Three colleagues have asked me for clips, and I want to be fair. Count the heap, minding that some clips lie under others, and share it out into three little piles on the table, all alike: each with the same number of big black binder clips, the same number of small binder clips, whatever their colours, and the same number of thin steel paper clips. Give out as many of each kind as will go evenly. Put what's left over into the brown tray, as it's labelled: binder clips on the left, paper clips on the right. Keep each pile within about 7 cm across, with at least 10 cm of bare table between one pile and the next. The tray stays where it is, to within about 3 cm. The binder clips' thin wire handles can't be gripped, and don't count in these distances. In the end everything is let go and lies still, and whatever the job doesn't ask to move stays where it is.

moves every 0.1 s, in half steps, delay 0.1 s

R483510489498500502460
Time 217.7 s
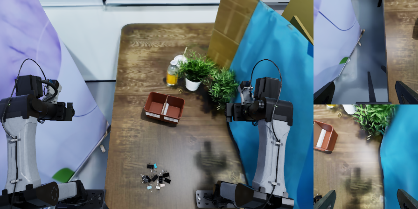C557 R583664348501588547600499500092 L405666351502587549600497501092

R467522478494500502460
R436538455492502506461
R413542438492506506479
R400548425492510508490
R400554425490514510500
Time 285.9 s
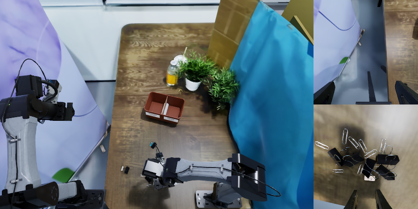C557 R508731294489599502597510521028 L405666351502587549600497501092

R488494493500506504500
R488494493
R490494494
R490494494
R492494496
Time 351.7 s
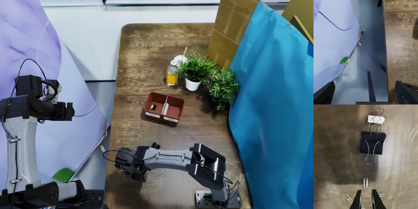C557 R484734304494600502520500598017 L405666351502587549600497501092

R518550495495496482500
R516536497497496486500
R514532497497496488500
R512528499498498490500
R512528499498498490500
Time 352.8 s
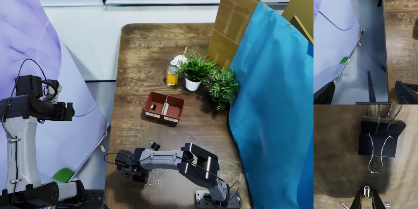C557 R487740303502600499518500598017 L405666351502587549600497501092

R502506500500500498483
R502506500500500498483
R502506498
R502506498
R502506498
R492478502502500508496
R484450503505500516496
R482436505505500520496
R480424505507500524496
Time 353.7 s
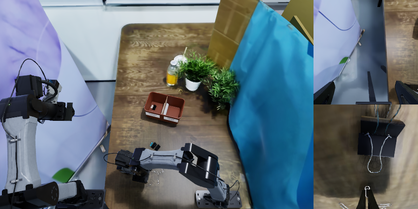C557 R487739303501600500518500598005 L405666351502587549600497501092

R482434505505500520496
R488452503503500514496
R492468502504500510496
R490470502504500510496
R490470502504500510496
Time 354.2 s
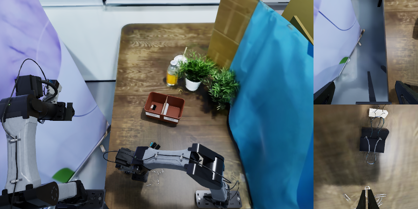C557 R485734304496600502518499598005 L405666351502587549600497501092

R490470502504500510496
R492472502502500510496
R494480502502500508496
R496492500
hold
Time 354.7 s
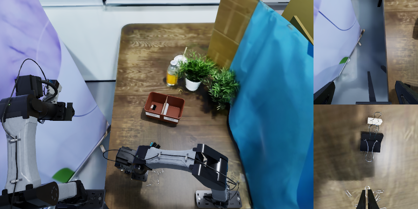C557 R484730304492600503518498598005 L405666351502587549600497501092

hold
hold
R502504498
R502504498
R502502498
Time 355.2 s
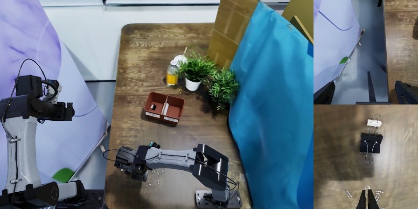C557 R484730304491600503518498598005 L405666351502587549600497501092

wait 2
R482500497498502496496
R462498494496506492496
R422498492495512488496
R392506493495520486496
R402530493495520488496
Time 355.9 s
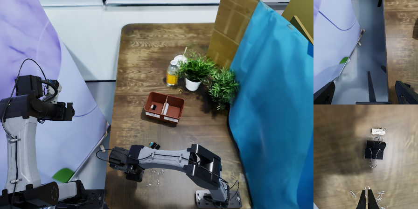C557 R478728303497600501519499598005 L405666351502587549600497501092

R420548496496520490496
R458560498498516492496
R476566501498512496496
R488548501500508498496
R500536500498506494496
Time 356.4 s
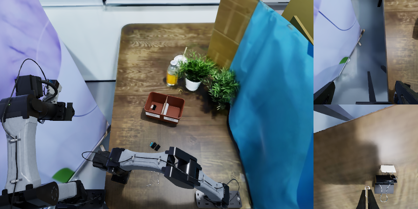C557 R465735302499600500526500596005 L405666351502587549600497501092

R508532498498504490496
R508532498498504492496
R508532498498502492496
R508532498498502492496
R508528498498502492514
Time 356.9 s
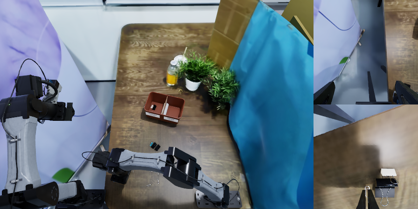C557 R465736302499600500527500596005 L405666351502587549600497501092

R504518500498502494509
R502506500500502498505
hold
R498494502
R498494502
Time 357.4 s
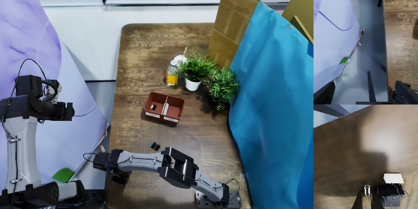C557 R466740302503600500529500596014 L405666351502587549600497501092

R498494502
R498494502
R498494502
R498494502
R498494502
R496494502
R496494502
R496496502
R496496502
R496496502
R498496502
R496496502
R498496500
R498496500
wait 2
R492470502502500508500
R486442503503500516500
R498422498503486516500
R514406495505474514500
R557426481506452510500
R598456467508434506500
